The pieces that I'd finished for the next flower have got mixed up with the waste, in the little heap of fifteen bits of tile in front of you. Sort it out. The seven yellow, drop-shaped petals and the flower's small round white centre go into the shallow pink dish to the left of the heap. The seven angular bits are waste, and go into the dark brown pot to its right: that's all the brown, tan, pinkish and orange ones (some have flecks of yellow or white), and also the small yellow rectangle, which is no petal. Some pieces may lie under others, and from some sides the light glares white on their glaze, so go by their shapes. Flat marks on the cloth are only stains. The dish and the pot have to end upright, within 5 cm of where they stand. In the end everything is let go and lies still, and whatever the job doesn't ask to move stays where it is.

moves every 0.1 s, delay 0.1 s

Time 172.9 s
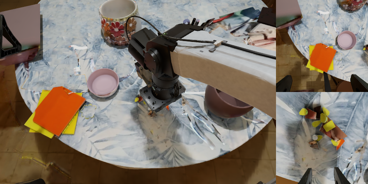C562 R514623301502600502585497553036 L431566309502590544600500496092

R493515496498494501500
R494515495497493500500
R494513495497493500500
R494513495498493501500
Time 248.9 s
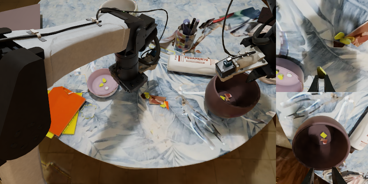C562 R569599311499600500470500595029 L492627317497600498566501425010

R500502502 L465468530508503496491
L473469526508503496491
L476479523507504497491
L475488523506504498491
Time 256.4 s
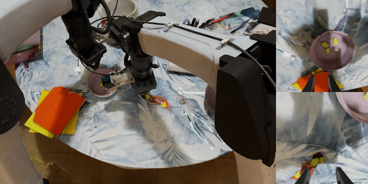C562 R502629319499600502478498598042 L464615332498600499572501431022

R504510492497500498500
R505510492497500498500
R504508494
R502505497
R500502499
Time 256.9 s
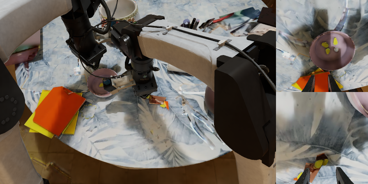C562 R503631317501600500478500598042 L464615332498600499572501431022

hold
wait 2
R500507499
R499512499
R499515498
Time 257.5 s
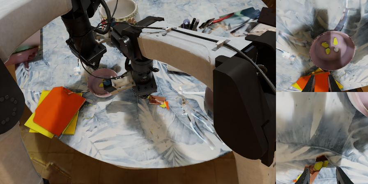C562 R503633317501600500478500598042 L464615332498600499572501431022

R499513498
R500510498
R500507499
R500507500
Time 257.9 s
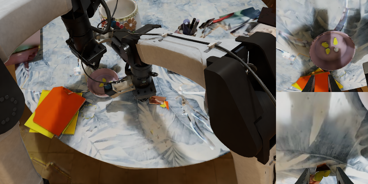C562 R503637317501600499478501598042 L464615332498600499572501431022

R500508500
R500507499
R501505499
R500504499
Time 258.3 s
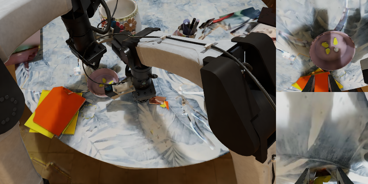C562 R503639317501600500478501598042 L464615332498600499572501431022

R500504499499500500460
R500503499499500500460
R501503498499500500478
R501503498499500500478
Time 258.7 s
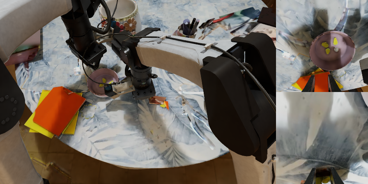C562 R502639317500600500478500598023 L464615332498600499572501431022

R501503498499500500478
R501503498
R501503498
R501503498
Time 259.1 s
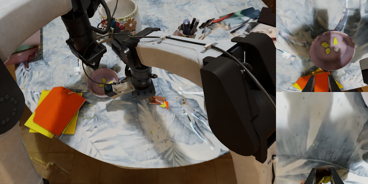C562 R502639317500600500478500598023 L464615332498600499572501431022

R501503498
R501503498
R501503498
R501503498
R501503498
R499495501500500501490 L500500500500500500511
R497487504502500503490 L500500500500500500511
R496478505503500503490 L500500500500500500506
R495468506504500504490
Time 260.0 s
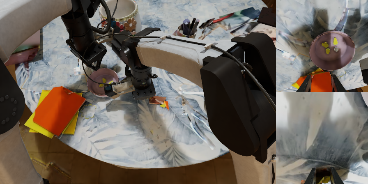C562 R502639317500600500478500598023 L464615332498600499572501431033

R503456508504501504490
R510445511506502505490
R508445514507502506490
R518450513507502506490
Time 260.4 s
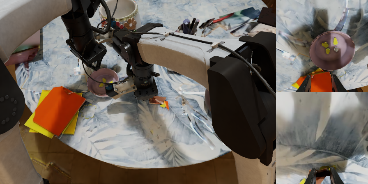C562 R505634315502600498479503598023 L464615332498600499572501431033

R527458506505500504490
R535463499503499502490
R540465495502498502490 L508502498500495500500
R540466496502498502490 L517504496500490500500
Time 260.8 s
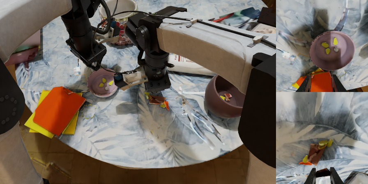C562 R513625317501600500482500598023 L464615332498600499572501431033

R538466496502497502490 L522506494500487501500
R537466496503497502490 L527508492499485501500
R538466496503496502490 L528509491500484501500
R537467496503497502490 L526509492500484501500
